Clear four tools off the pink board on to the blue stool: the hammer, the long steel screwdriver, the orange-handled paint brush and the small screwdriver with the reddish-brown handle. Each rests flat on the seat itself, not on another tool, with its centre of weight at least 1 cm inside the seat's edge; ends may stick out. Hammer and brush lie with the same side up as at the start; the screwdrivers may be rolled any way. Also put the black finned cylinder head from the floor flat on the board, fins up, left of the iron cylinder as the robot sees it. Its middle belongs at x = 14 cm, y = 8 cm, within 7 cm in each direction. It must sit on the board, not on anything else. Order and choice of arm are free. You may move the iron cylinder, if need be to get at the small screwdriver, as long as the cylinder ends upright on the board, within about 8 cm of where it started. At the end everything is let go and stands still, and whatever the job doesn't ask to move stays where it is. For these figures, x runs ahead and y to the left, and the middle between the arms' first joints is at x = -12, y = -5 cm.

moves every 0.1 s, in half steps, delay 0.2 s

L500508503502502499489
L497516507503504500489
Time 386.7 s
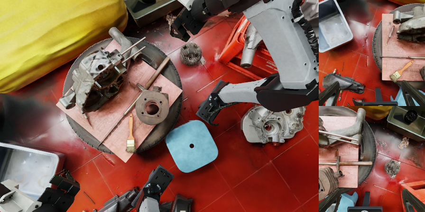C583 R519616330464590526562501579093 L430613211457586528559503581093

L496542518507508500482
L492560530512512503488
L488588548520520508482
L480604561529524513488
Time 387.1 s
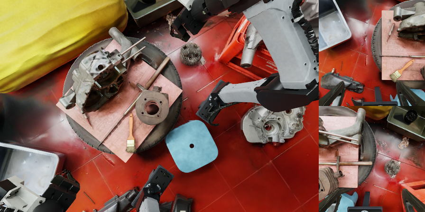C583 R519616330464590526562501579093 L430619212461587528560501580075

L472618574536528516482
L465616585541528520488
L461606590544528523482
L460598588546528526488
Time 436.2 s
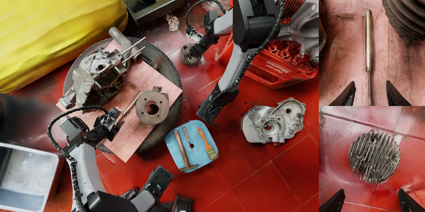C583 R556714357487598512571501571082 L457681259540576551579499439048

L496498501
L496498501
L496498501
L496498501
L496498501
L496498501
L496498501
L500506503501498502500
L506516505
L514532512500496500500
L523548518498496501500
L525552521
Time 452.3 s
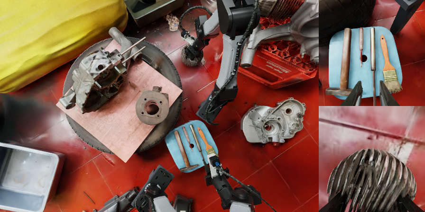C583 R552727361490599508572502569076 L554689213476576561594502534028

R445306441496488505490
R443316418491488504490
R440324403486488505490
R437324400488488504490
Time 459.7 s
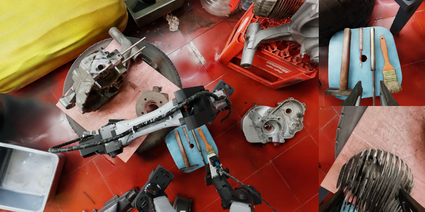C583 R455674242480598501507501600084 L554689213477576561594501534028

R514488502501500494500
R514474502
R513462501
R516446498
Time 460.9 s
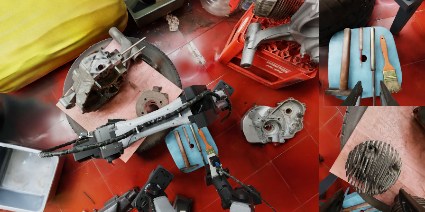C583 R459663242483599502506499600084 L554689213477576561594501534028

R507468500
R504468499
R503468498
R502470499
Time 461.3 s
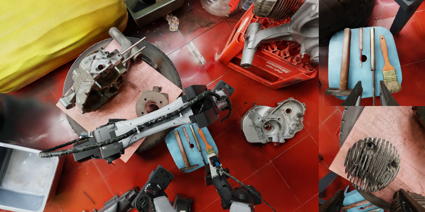C583 R460662242485599503506498600084 L554689213477576561594501534028

R502476499
R502488499
hold
R502506499
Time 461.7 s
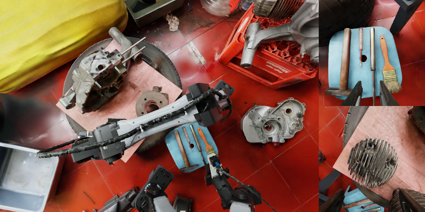C583 R460658242482598502507500600084 L554689213477576561594501534028

R500508500
R500508500
R500506500
R500506500
R500506500
R500506500
R500506500
R500506500
R500506500
R500506500
R500506500
R500506500
R500506500
R497504500
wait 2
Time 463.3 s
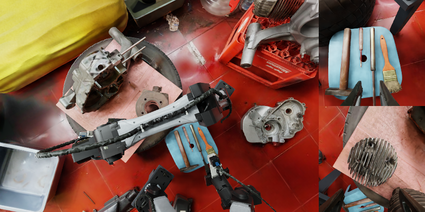C583 R460658242483598502507499600084 L554689213477576561594501534028

hold
hold
hold
hold
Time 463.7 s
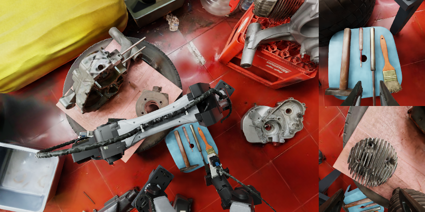C583 R460658242483598502507500600084 L554689213477576561594501534028

done
